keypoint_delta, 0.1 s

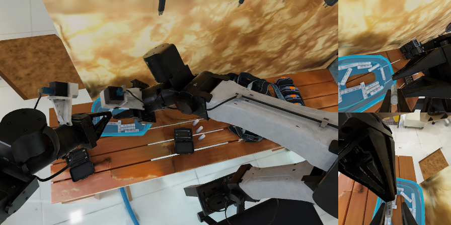R -60 464 190, -79 60 -10, -22 -13 97, 25. L -86 460 175, 62 40 68, 71 -65 -26, 10. Camera 615, 15 91 39, 99 -16 0

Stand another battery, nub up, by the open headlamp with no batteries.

R509495501506508497505508506 L476481488492516498497508495
